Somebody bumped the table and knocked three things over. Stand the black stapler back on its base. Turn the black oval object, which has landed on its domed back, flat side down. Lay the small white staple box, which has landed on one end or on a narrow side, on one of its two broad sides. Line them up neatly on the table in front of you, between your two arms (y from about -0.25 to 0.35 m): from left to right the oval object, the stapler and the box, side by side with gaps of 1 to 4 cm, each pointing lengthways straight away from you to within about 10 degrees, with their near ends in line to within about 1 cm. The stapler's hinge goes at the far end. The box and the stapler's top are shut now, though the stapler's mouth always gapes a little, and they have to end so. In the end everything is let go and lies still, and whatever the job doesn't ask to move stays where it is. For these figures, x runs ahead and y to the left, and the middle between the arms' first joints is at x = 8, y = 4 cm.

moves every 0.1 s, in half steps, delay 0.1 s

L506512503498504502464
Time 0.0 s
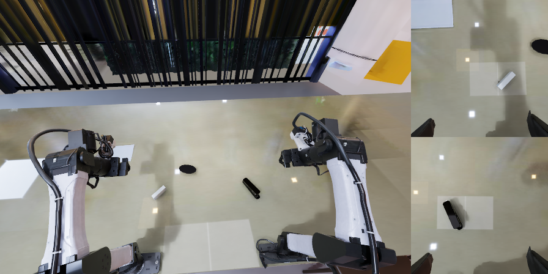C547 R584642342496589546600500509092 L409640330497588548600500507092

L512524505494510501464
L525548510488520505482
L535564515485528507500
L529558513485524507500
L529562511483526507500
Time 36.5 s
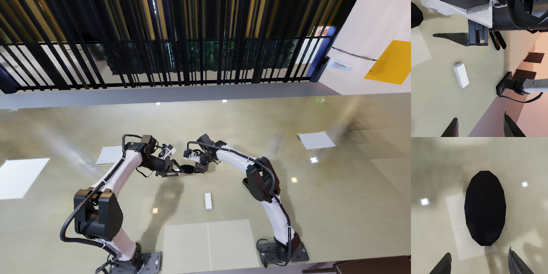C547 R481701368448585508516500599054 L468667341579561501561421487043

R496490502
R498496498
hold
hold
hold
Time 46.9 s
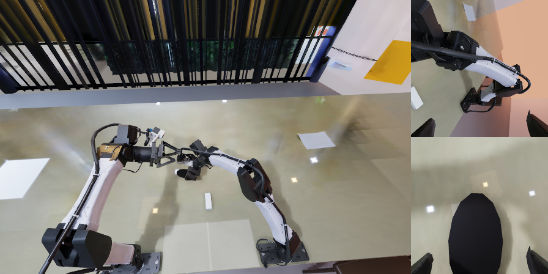C547 R470709365443582504513504599092 L469630339593531519535410475091

R490520501
R490520501
R494514501
R496506502
hold
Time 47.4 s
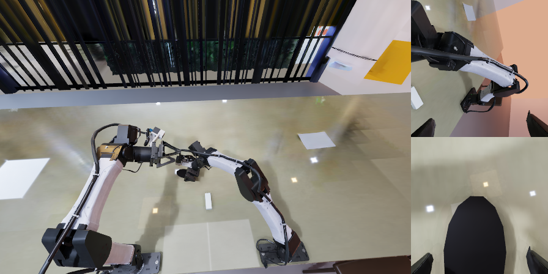C547 R468712365443582504513504599092 L469630339593531519535410475091

hold
hold
R498500502504502496492
R498500502504502498492
R500500502502502498484
R502502500500502498484
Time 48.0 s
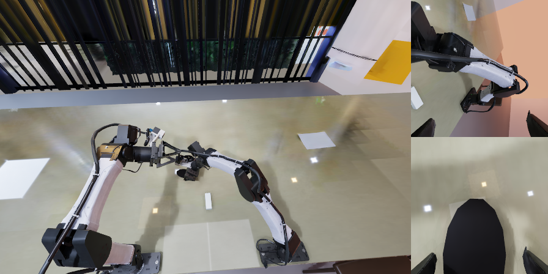C547 R467712365444583506513502599078 L469630339593531519535410475091

R504502498500500498484
R502500498500500500484
R502500498498500500484
R502500498498500500484
R502500498500500500484
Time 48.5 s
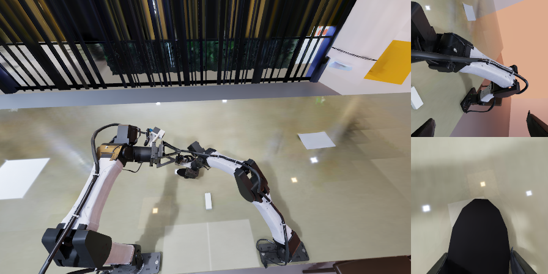C547 R468712365444583506513501599058 L469630339593531519535410475091

R502500498500500500492
R502500498498500500492
R502500498498500500492
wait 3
R508482501
R516462505498502500490
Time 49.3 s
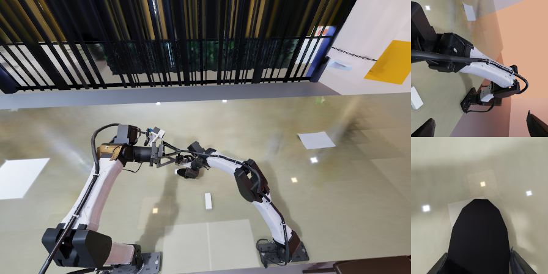C547 R468712365444583506513502599058 L469630339593531519535410475091

R516438497491508507490
R513414487485512517490
R512406479476516528490
R510400473471520536490
R505406468469520539490
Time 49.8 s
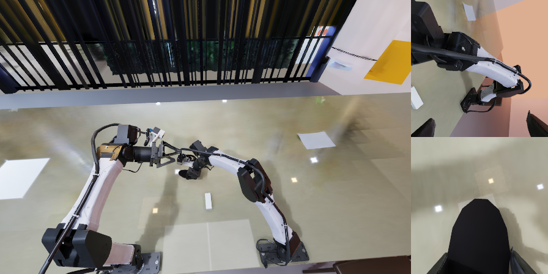C547 R471706361441581499520516597058 L469630339593531519535410475091

R505414460465520539490
R510420459463518539490 L500500496499500494500
R514420459461520539490 L501502494497498488500
R517418461461520539490 L504524480490496475500
R519418462459520537490 L505536464483494464500
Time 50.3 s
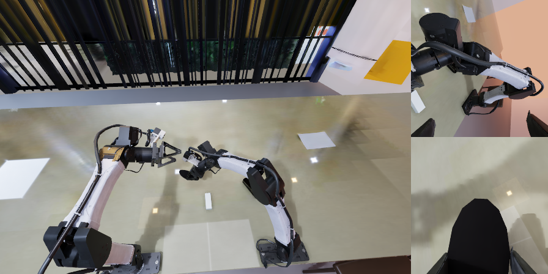C547 R473698353425566493528541587058 L469634342594527522532410471091

R517422463461518535490 L504550454473494462500
R517426467463516531490 L502560454463496465500
R515434469468514527490 L499566462458498470500
R517436471470514526490 L499572470458498474500
R518436471472514526490 L498572476464498477500
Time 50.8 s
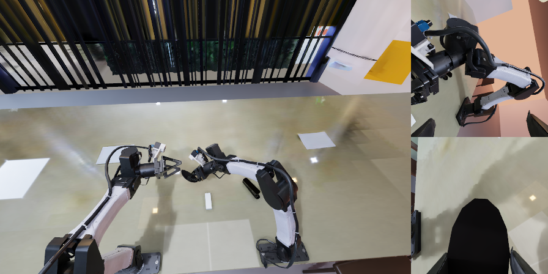C547 R476691348415551490530563572058 L470648336597507524514405471091

R518438473472512526490 L498570480465498481500
R520438474472512526490 L497582486461498483500
R520440472470512526490 L499588490465498483500
R520444472470512522490 L499586492467498483500
R523442470466514525490 L498560496465498489500
